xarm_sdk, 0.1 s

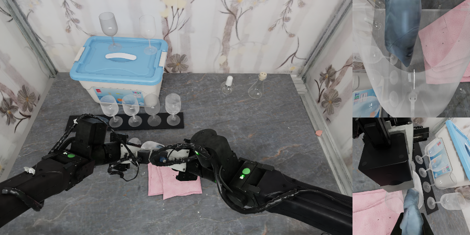R 265 25 166, 52 68 -53, 81 -19 55, 21. L 307 121 108, 48 -60 -64, -78 4 -62, 7. Camera -6 -2 712, 58 2 -81, 2 -100 -1
right.set_servo_cartesian([265.1, 24.6, 165.8, 133.6, -40.4, 110.8])
right.set_gripper_position(190)
left.set_servo_cartesian([307.3, 120.7, 108.1, -135.8, -26.9, -116.7])
left.set_gripper_position(62)

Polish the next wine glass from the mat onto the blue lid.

right.set_servo_cartesian([272.6, 13.9, 159.0, 166.8, -56.9, 66.9])
right.set_gripper_position(0)
left.set_servo_cartesian([305.6, 120.6, 106.4, -136.4, -27.2, -116.9])
left.set_gripper_position(0)
